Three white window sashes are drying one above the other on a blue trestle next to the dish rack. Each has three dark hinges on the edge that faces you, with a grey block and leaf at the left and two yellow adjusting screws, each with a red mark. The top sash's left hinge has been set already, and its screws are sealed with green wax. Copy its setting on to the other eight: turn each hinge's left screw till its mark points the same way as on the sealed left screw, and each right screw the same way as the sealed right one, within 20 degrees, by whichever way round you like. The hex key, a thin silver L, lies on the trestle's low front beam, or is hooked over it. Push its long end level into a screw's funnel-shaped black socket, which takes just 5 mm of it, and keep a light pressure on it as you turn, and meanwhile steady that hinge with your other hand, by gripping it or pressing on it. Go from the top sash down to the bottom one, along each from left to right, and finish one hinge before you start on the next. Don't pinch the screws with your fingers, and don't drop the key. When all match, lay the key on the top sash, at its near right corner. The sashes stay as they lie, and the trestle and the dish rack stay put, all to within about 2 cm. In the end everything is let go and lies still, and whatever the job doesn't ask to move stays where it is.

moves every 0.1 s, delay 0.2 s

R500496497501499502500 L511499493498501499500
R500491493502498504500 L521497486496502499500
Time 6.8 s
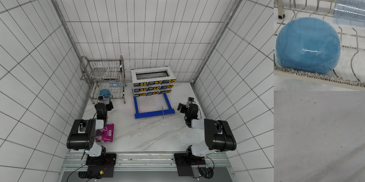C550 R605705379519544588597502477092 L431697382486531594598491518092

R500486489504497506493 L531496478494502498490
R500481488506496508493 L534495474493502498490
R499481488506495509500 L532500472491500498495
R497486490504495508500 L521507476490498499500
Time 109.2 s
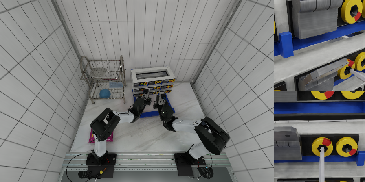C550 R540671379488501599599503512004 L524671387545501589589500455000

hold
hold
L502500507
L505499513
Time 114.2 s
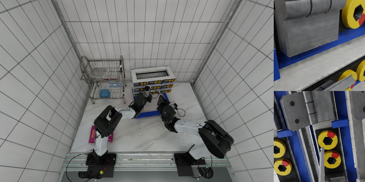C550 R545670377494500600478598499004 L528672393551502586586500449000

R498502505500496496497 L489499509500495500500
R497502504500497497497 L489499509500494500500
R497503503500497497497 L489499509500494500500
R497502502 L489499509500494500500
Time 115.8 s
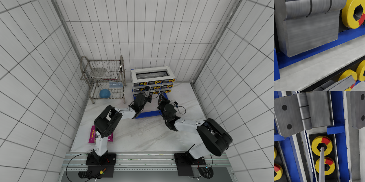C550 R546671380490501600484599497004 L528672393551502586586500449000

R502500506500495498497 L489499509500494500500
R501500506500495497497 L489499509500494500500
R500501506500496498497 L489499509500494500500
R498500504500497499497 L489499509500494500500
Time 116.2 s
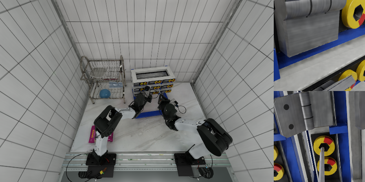C550 R546671381489501599484599497004 L528672393551502586586500449000

R499500503 L489499509500494500500
R499500502 L489499509500494500500
R499500502 L489499509500494500500
R498500502 L489499509500494500500
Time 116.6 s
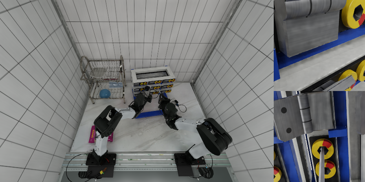C550 R546671382487501599486599497004 L528672393551502586586500449000

R499500502 L489499509500494500500
R499500502 L489499509500494500500
R499500502 L489499509500494500500
R499500502 L489499509500494500500
R499500502502498481497 L489499509500494500500
R499500502505498462497 L489499509500494500500
R499500502507498447497 L489499509500494500500
R499500502508498439497 L489499509500494500500
R499500502509498435497 L489499509500494500500
R499500502509498434497 L489499509500494500500
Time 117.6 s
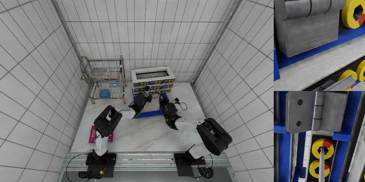C550 R546671382487501599511599500004 L528672393551502586586500449000

R499500502509498433497 L489499509500494500500
R499500502510498432497 L489499509500494500500
R499500502508498441497 L489499509500494500500
R499500502507498451497 L489499509500494500500
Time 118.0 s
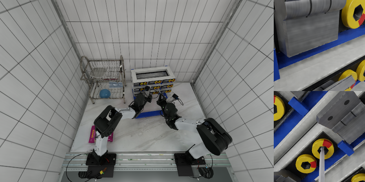C550 R546671382487502599567574508004 L528672393551502586586500449000

R499500502505498468497 L489499509500494500500
R499500502503498482497 L489499509500494500500
R499500502502498491497 L489499509500494500500
R499500502501498496497 L489499509500494500500
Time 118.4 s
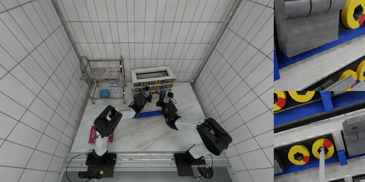C550 R546671382487502599595528512004 L528672393551502586586500449000

R499500502 L489499509500494500500
R499500502 L489499509500494500500
R499500502 L489499509500494500500
L489499509500494500500
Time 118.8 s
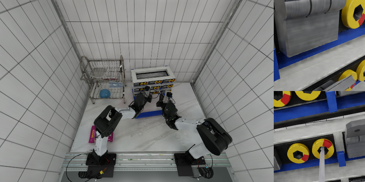C550 R546671382487502599597522512004 L528672393551502586586500449000

R499500497 L495499503500494500500
R500500492 L502499498500494500500
R504500484 L504499489500495500500
R507500476500500501497 L506499479500495500500
R517500475499504507497 L516499474501499500500
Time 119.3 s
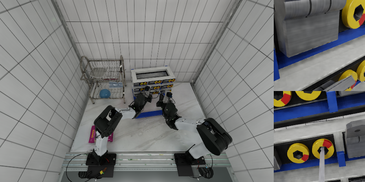C550 R546671382487502599597521512004 L528672393550502587587500450000

R522500478499507512497 L525499471
R531503486498511516497 L535495476501504499500
R536507492497514518497 L540494483501505499500
R528507495496511531497 L530496490501504499500
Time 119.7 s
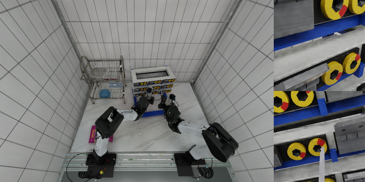C550 R550669376489500599596526511004 L532673389547503588588500453000

R521507496496508544497 L519501492500503500500
R522508498497508542497 L520505493499504501500
R526509500498510534497 L528504494500505501500
R525509500498510522497 L529503493500505501500
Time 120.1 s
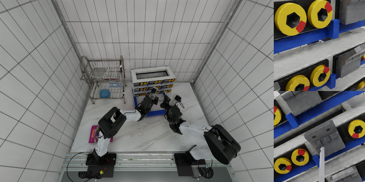C550 R555669376497499600588548503004 L538671388549501587587499451000

R520509502498508519497 L527504492499505501500
R517509504498507520497 L525504493499505501500
R514509506499506521497 L522502497500504501500
R509507507499504523497 L519503498500504501500
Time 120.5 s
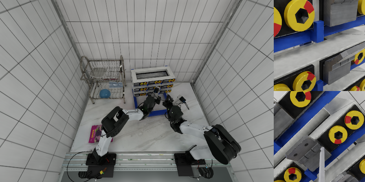C550 R561669377505499600570571497004 L544671389550501586586500450000

R506504507500502523497 L517504497499504501500
R505501507501500524497 L515504497499504501500
R504502507501499524497 L514503497500504501500
R502504508500497524497 L513503496500504501500
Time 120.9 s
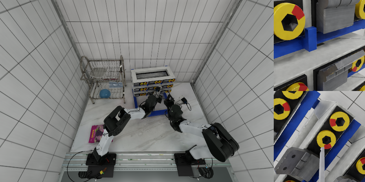C550 R563670379508500600555584495004 L547671392551501586586499449000

R501502507501497524497 L512504494500504501500
R500501506501497524497 L512503494499504501500
R500502504500497518497 L511502493500504501500
R500501504500497512497 L510502493500504501500
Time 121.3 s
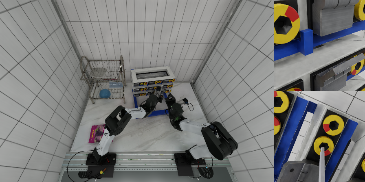C550 R564671382507501600536593497004 L548671393551501586586500449000

R500501503500498507497 L509503492500504500500
R500501502499499504497 L510503492500504501500
R500501501499499503497 L510503492500504501500
L509503492500504500500
